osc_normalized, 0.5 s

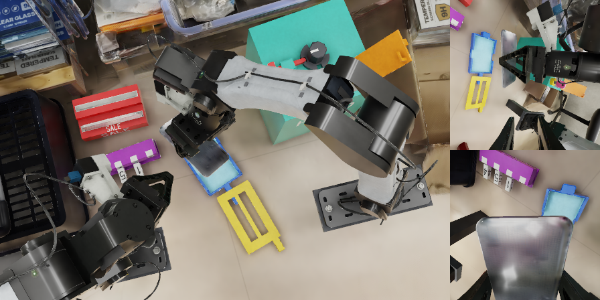R 180 50 202, -25 31 -92, 46 -80 -39, 68. L 98 111 343, 48 -55 -68, 43 -53 73, 26. Camera -8 36 1157, 16 -4 -99, -23 -97 0

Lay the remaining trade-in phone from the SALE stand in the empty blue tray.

[-0.028, -0.023, -0.367, -0.343, -0.195, -0.081, 0.42, -0.003, 0.005, 0.012, -0.002, 0.002, 0.005, 0.43]
